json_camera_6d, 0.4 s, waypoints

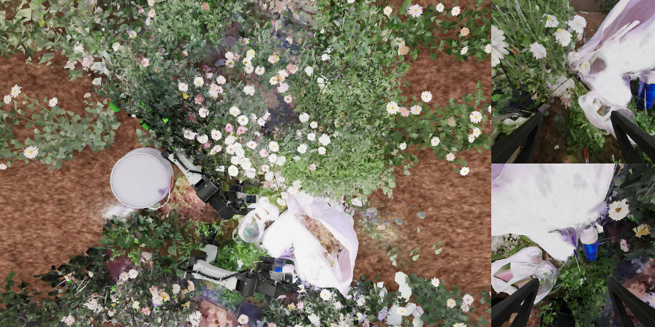R 110 442 1708, 43 -1 90, -1 100 2, 94. L 27 136 1694, 82 0 57, 1 100 -1, 94. Camera 2015, 2 2 -100
{"right": {"position": [0.110, 0.442, 1.708], "rotation": [0.904, 0.015, -0.426, -0.009, 1.000, 0.018], "gripper": 0.094}, "left": {"position": [0.027, 0.136, 1.694], "rotation": [0.570, -0.012, -0.821, 0.009, 1.000, -0.008], "gripper": 0.094}}

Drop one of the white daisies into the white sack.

{"right": {"position": [0.110, 0.442, 1.708], "rotation": [0.904, 0.015, -0.426, -0.009, 1.000, 0.018], "gripper": 0.094}, "left": {"position": [0.056, 0.136, 1.681], "rotation": [0.597, 0.057, -0.800, -0.036, 0.998, 0.044], "gripper": 0.036}}
